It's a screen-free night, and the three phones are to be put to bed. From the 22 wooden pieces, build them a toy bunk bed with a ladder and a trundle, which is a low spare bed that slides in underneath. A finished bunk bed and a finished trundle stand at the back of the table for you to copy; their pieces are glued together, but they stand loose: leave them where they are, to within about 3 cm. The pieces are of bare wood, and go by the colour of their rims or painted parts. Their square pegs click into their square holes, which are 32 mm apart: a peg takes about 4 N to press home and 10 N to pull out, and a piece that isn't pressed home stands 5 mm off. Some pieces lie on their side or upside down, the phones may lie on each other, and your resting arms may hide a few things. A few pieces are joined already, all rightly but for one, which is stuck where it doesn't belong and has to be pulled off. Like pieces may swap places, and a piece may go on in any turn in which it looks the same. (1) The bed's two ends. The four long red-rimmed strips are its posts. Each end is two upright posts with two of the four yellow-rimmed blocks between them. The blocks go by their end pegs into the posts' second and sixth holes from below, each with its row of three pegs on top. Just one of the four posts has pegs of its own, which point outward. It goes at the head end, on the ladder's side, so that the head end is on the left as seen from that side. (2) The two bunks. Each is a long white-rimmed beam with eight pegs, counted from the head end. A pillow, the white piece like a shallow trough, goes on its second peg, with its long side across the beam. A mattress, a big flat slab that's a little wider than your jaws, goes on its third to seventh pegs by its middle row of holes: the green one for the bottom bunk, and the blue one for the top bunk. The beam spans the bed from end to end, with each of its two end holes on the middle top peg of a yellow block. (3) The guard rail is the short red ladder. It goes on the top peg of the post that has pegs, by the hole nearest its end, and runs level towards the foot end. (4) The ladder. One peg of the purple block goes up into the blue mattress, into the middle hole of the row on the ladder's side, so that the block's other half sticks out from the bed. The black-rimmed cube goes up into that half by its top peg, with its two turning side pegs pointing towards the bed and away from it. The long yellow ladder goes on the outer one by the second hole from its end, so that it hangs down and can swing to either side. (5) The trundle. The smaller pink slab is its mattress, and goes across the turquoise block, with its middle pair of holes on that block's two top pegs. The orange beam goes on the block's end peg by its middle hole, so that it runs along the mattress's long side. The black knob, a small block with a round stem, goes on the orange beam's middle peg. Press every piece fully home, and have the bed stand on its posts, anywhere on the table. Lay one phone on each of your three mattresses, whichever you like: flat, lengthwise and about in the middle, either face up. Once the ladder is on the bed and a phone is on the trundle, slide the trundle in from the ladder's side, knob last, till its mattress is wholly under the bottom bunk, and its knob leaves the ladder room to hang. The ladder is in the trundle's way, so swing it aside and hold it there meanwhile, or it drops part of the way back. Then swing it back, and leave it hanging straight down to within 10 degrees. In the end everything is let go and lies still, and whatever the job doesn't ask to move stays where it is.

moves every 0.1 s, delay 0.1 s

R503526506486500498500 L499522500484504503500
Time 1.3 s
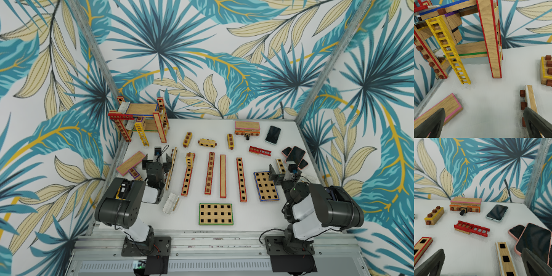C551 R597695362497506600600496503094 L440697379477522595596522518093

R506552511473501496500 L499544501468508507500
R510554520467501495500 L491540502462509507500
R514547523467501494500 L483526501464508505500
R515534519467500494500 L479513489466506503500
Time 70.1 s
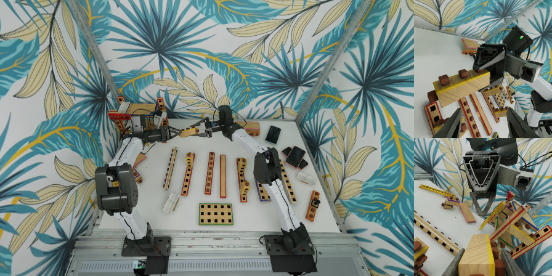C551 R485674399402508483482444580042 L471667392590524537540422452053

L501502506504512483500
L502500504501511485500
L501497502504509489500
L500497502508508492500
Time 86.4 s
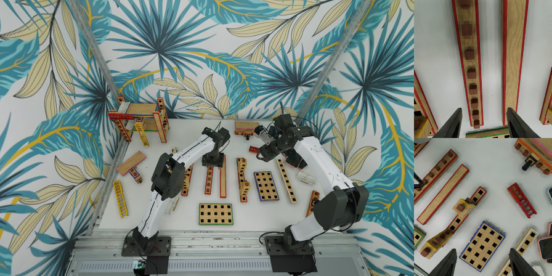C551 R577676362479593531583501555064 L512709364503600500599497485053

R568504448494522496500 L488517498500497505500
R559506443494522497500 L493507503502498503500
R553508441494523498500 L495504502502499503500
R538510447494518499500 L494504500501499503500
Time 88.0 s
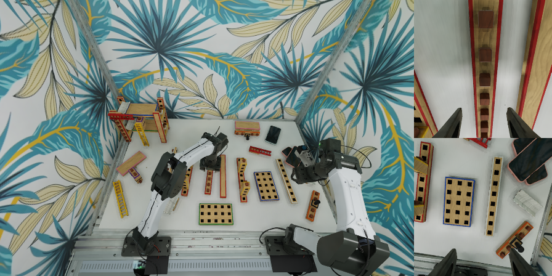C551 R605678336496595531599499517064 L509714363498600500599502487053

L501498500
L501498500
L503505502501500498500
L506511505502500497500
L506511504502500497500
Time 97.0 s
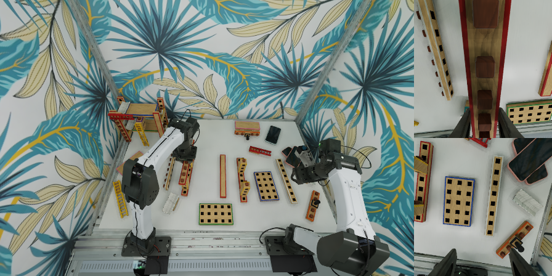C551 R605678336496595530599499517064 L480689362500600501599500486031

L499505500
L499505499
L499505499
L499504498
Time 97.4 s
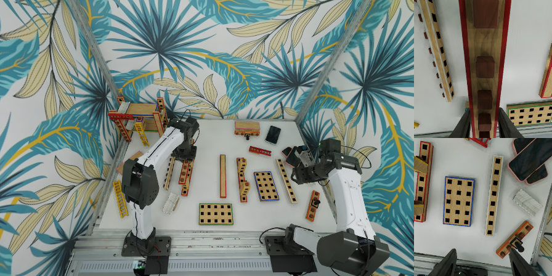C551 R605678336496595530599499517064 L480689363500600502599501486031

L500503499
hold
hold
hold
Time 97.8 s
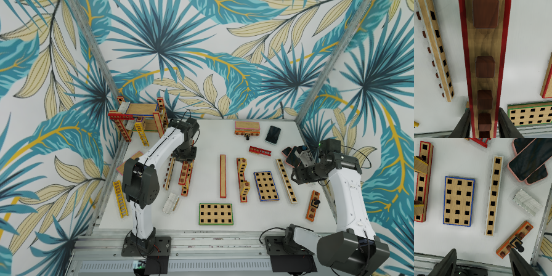C551 R605678336496595530599499517064 L480690362499600501599501486031

hold
L501500499
L502501498
L502501498
L502500498
L502499499
L502499500
L502499500
L502499499
L502499500
hold
L501501500
L501503499
L501505499
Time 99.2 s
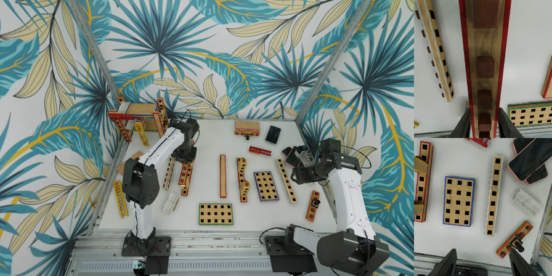C551 R605678336496595530599499517064 L480691362499600500599501486031

L501504499
L501502500
hold
hold
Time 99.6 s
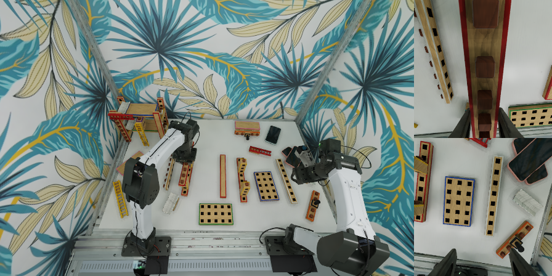C551 R605678336496595530599499517064 L480692362499600500599501487031

hold
L499510498498500501490
L496522496495499503490
L495529492492499504490
L493536490489499506490
L493531490489500506490
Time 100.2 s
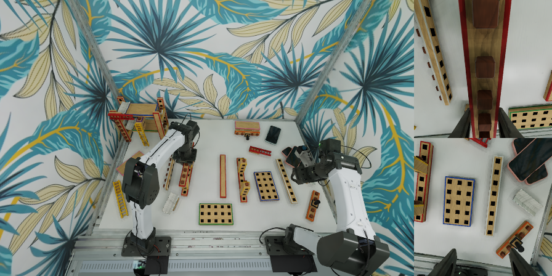C551 R605678336496595530599499517064 L480694362499600500599501487031

L493531490490500506490
L493531490489500506490
L493531490489500506490
L493531490490499506490
L493531490489500506490
L493531490489500506490
L493531490489500506490
L496512496495499503490
L499494501501499500490
L499494501
L499495501
L499495501
L499496501
L499495501
L499495501
L500496501
L500496501
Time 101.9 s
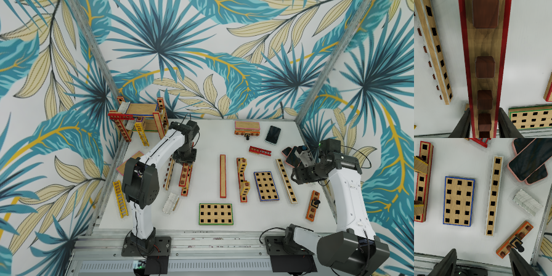C551 R605678336496595530599499517064 L479693362498600500599502488031

L500498501
hold
hold
hold
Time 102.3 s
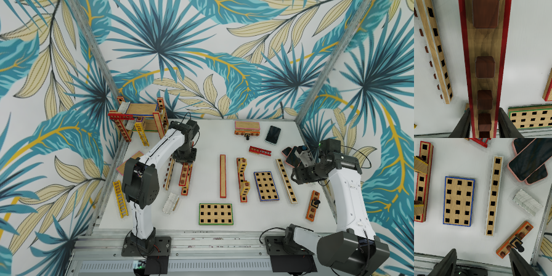C551 R605678336496595530599499517064 L480693362499600500599501488031

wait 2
L501503500
L501506500
L500505500
L500505500
L500506500
L500505500
L500505500
L500505499
L500504499
L500502499
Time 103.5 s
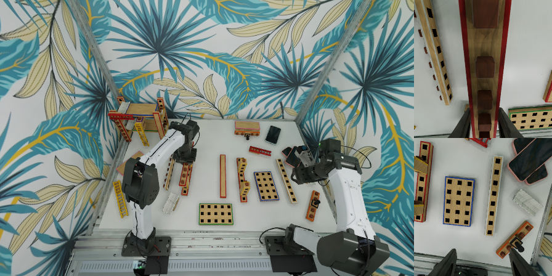C551 R605678336496595530599499517064 L480694362499600500599501488031

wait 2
L505494498499499500490
L511487497499497501490
L520487498499497501490
L528487498
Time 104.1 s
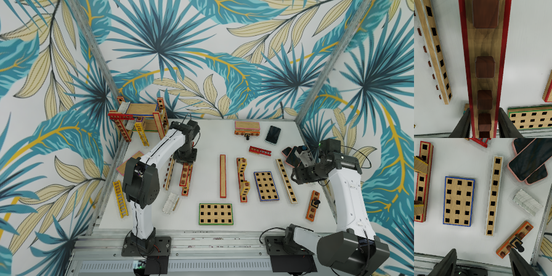C551 R605678336496595530599499517064 L482692362498600500599502489031

L531492499500498500490
L528495499
L521495500500498500490
L517496500
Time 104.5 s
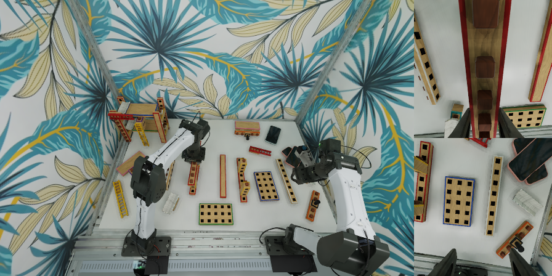C551 R605678336496595530599499517064 L491692362499600501599501488031

L514497499500499500490
L514498499
L513498499500500501490
L512497499
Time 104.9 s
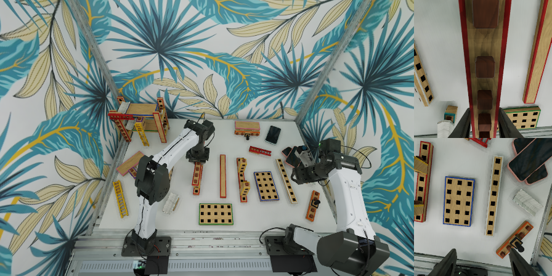C551 R605678336496595530599499517064 L495693362499600500599501488031

L509498501501500500490
L507498502
L504500501
L504502500
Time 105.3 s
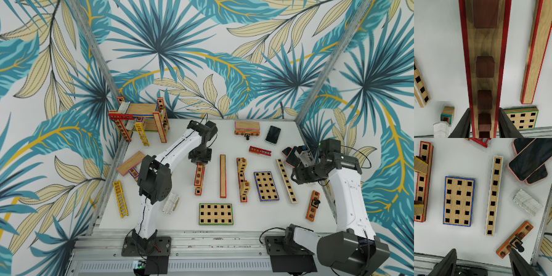C551 R605678336496595530599499517064 L497693362499600500599501487031

L504501500
L503501499
L503501499
L503501499
L503500499
L503500499
L503500499
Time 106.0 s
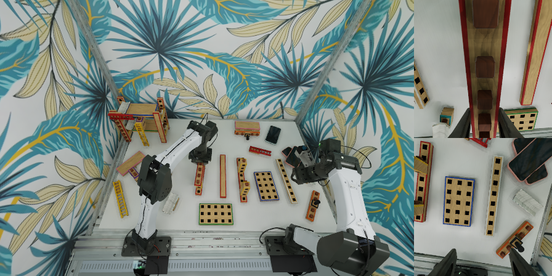C551 R605678336496595530599499517064 L497694362499600501599501487031

L502500499
L502500499
L502501499
L502501499
L502501499
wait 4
L501501499499500500523
L501501499499500500523
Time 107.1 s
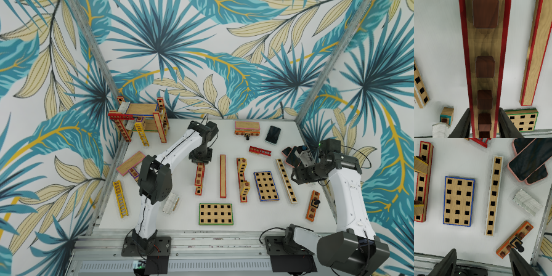C551 R605678336496595530599499517064 L497694362498600502599502488032

L501501499499500500521
hold
L497501501
L497501501
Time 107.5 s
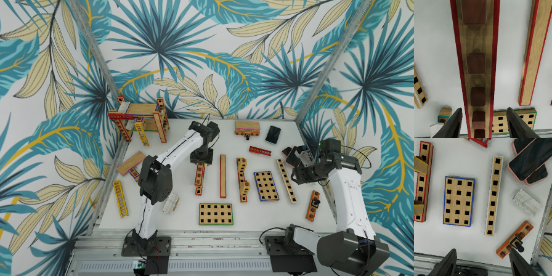C551 R605678336496595530599499517064 L499694362498600502599502488053

L497500500
hold
L498498500
L498498500
L499498501
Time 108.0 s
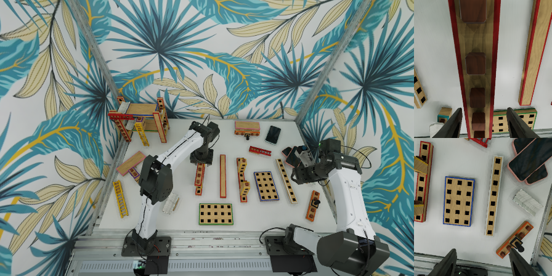C551 R605678336496595530599499517064 L499694362498600501599502488053

hold
hold
hold
hold
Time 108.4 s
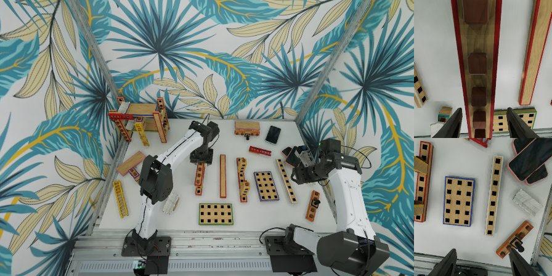C551 R605678336496595530599499517064 L498694362498600501599502488053

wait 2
R492497518503485503500 L496490495497500502500
R484494535506471507500 L491480489494500504500
R482496556508462509500 L495471495497500502500
R483497567510459510500 L498468500501500499500
R484503571513459510500 L498479500
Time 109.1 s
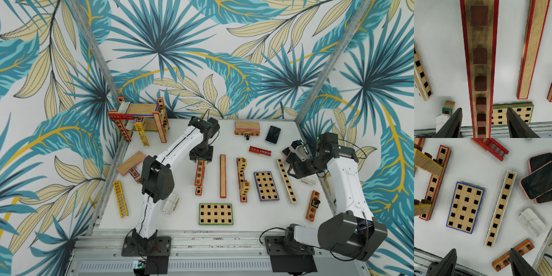C551 R603679349479594529590507543064 L499685363499600501599502488053

R484506571515459511500 L497491497
R483512570517460512500 L496500495
R483516571519460513500 L498502496
R483525569521462513495 L499502498
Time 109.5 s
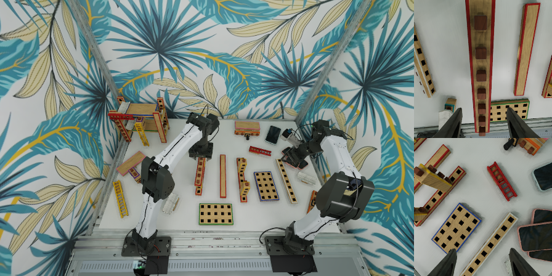C551 R601686372459587528568509573064 L498683362499600502599501488053

R483531568522464513495 L499502498
R484540562520470512493 L499501498
R484546558519475511500 L499502498
R481544546515483509500 L499502498
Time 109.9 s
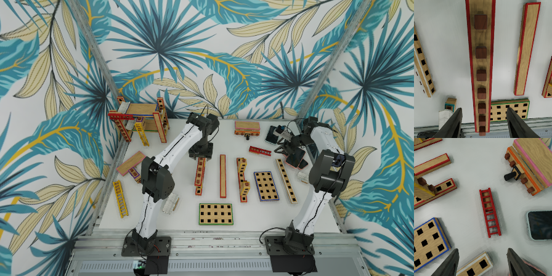C551 R600701393442577527544502590056 L498683362499600501599501488053

R479540537511488507500 L499501499
R471529518506491506500
R464522505502493505500
R471513498500495504500
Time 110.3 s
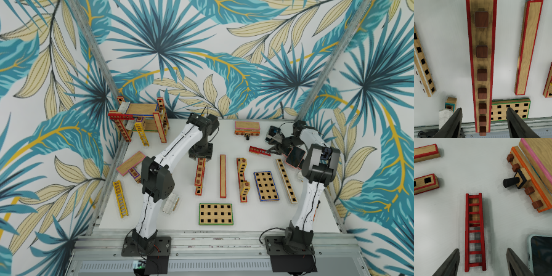C551 R594713400436573526535497594056 L498683362498600501599502488053

R481509495499497504500
R492501499500499503500
R496500498499500503500
R496500497498500503500
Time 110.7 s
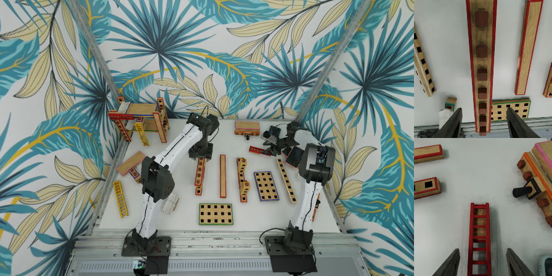C551 R589715400435572524531497595056 L498683362498600501599502488053

R496500496498500503500
R497500496498500503500
R497501496498500503500
R498501497
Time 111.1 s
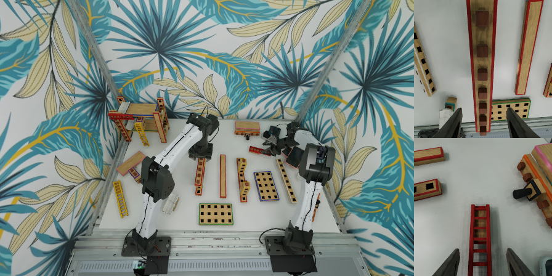C551 R588715400434571524531497595056 L498683362498600501599502488053

R498501498
R499502498
R500502499
R501502499
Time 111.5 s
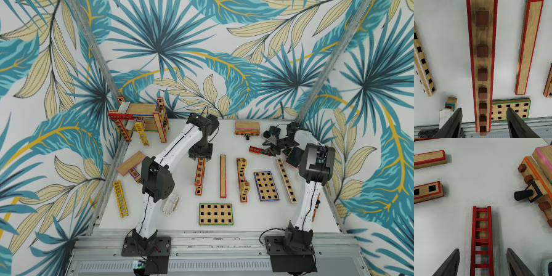C551 R588715399433570523531499595056 L498683362498600501599502488053

hold
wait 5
R497506505501501499500
R493511509501502499500
R495510509502502499500
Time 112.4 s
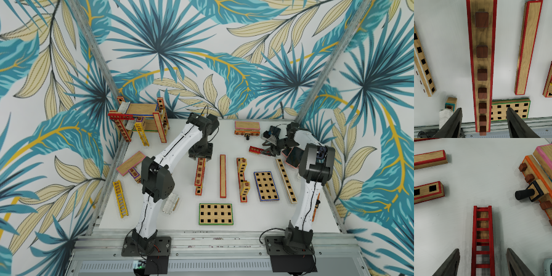C551 R588716400433570524532499595056 L498683362498600501599502488053

R492512509
R490512508
R490511507
R490511505501500498500
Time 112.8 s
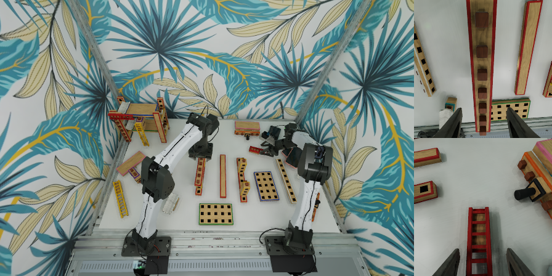C551 R586719401433570524533499594056 L498683362498600501599502488053

R492509503
R493509503500500498500
R493509502
R493510502500499498500
